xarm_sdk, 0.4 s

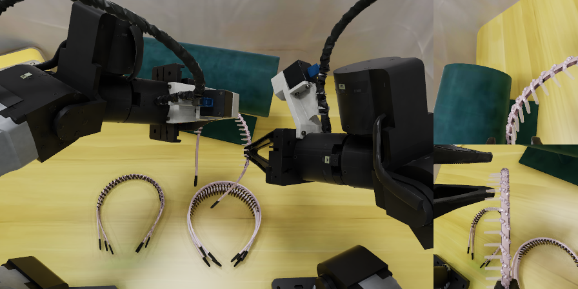R 169 -89 219, 47 63 -62, 32 -77 -54, 5. L 244 -35 227, 32 -79 -53, -79 8 -60, 25. Camera -58 -21 592, 54 -4 -84, -4 -100 2
right.set_servo_cartesian([169.4, -88.7, 218.9, -138.8, -34.5, -3.7])
right.set_gripper_position(43)
left.set_servo_cartesian([244.4, -34.6, 226.8, -131.1, -36.8, -130.2])
left.set_gripper_position(231)

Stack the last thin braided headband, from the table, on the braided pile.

right.set_servo_cartesian([169.4, -88.7, 218.9, -138.7, -34.4, -3.8])
right.set_gripper_position(0)
left.set_servo_cartesian([253.2, -45.1, 220.1, -130.0, -36.7, -130.1])
left.set_gripper_position(236)
